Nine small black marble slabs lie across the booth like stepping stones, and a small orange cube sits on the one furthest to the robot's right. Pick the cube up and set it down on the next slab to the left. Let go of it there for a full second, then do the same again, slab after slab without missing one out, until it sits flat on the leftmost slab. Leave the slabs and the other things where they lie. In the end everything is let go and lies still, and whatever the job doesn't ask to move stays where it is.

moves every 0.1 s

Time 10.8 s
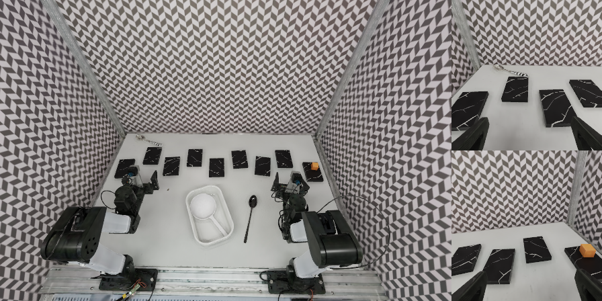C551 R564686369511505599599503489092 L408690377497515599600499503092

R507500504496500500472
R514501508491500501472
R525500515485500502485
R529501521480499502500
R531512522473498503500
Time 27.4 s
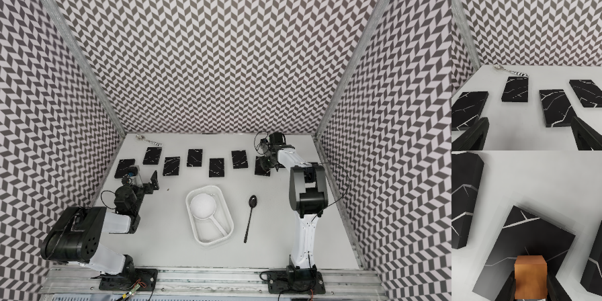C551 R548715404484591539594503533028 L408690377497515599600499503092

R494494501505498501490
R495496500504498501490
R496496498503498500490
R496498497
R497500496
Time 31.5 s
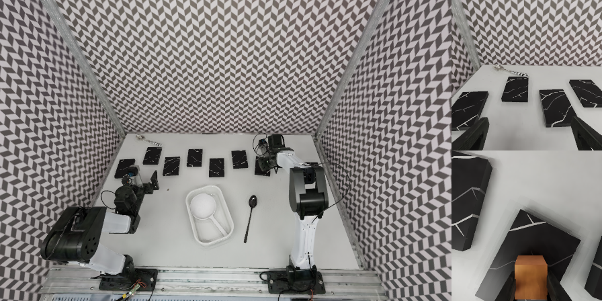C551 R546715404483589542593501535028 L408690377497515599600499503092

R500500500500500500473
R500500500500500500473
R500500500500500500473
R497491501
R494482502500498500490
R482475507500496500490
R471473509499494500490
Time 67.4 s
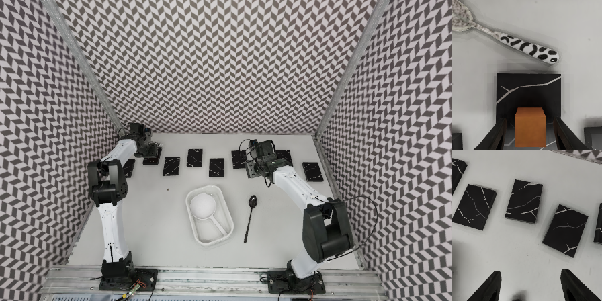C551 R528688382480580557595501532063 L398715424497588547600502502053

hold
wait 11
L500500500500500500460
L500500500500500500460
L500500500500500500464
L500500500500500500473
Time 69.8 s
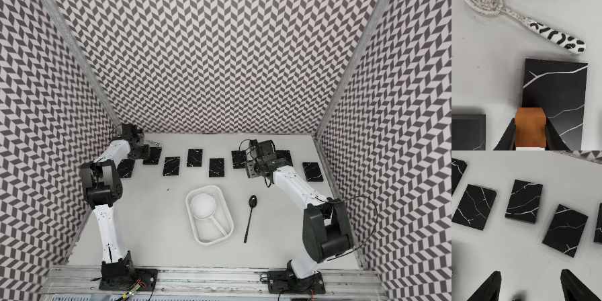C551 R528688382480580557595501532063 L389713419494590544599502510028

L468469476503490501490
L472475477503491501490
L468479479504491501490
L467482481505491501490
L470483483505491502490
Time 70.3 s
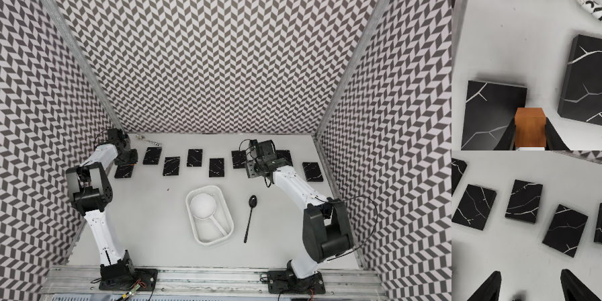C551 R528688382480580557595501532063 L375713409489591540598502522028

L474485488506492502490
L480486493507494502490
L485486495507495502490
L487485497506496502490
L490487499505496502490
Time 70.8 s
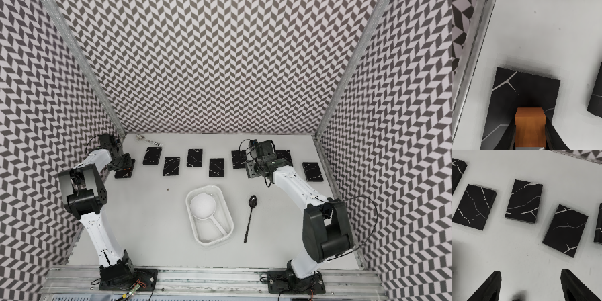C551 R528688382480580557595501532063 L368715405486590541596502529028

L492489499504497502490
L494491498504497502490
L495494497503497502490
L495495496502497501490
L495497496501497501490
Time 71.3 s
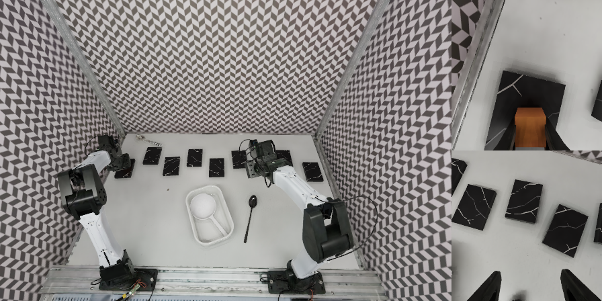C551 R528688382480580557595501532063 L367715405485589544595501531028

L496499495
L497499494
L498499494
L498499494
L499499493
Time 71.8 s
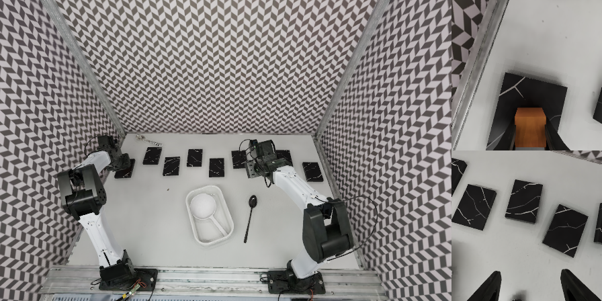C551 R528688382480580557595501532063 L366715406484588545595501532028

L499499493
L499499493
L499499493
L499499493
L499499494
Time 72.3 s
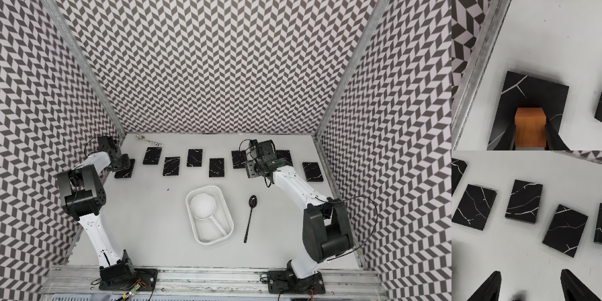C551 R528688382480580557595501532063 L366715405483588545595502532028

L500500495
L501499497
L501499498
hold
hold
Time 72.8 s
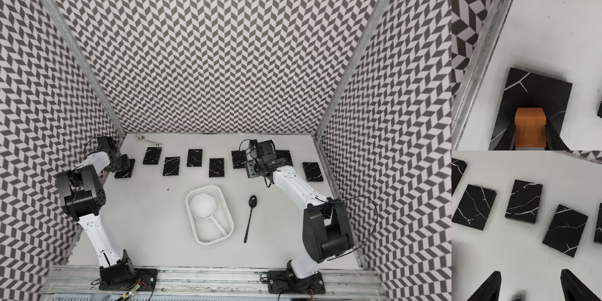C551 R528688382480580557595501532063 L365715404483588544594502533028

hold
L501499501
L501499502
L501499502
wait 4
L501499501501501500537
L501499501501501500537
L501499501501501500531
L499497504
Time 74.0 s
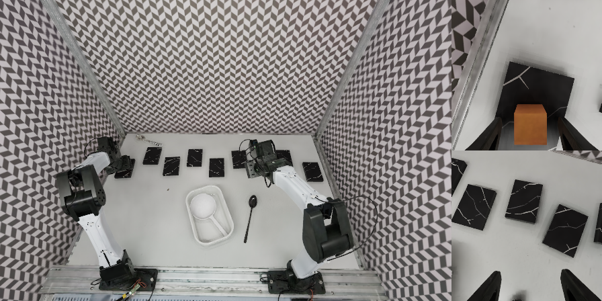C551 R528688382480580557595501532063 L366716403483589542594502533064

L499496505
L498496505
L498496505
L500484499
L502473493
L507456480
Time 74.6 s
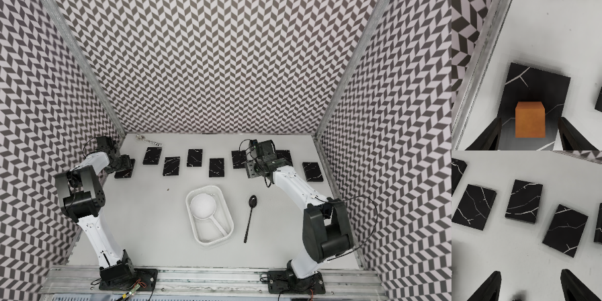C551 R528688382480580557595501532063 L366712402483588544594502533064

L511444471
L513447464
L514456462
L512476466495500498500
L510490470494500498500
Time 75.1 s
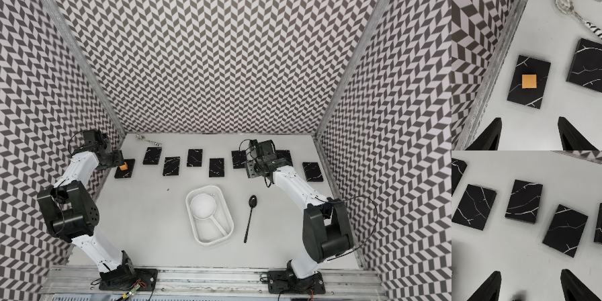C551 R528688382480580557595501532063 L369690392481585549594502533064

L507501480494500498500
L505506487494500498500
L503505493496500498500
L502504495497500499500
L501503497
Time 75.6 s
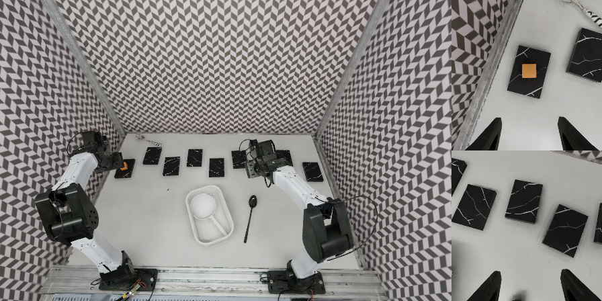C551 R528688382480580557595501532063 L371690388482587545594502533064

L501503497
L501502497
L500502498
L500501500
hold
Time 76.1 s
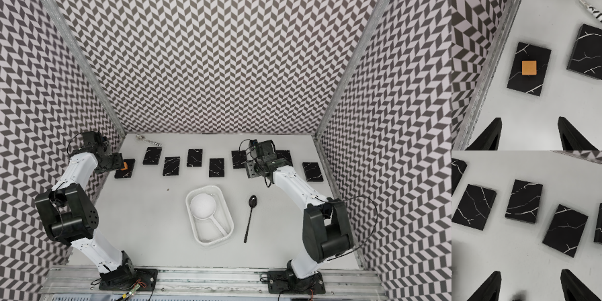C551 R528688382480580557595501532063 L371691387482588544594503533064

hold
hold
hold
hold
hold
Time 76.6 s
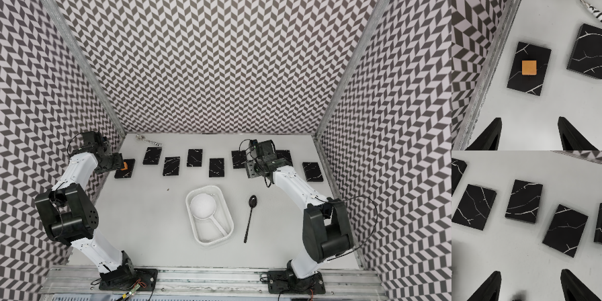C551 R528688382480580557595501532063 L371691387482588544594503533064

hold
hold
hold
hold
hold
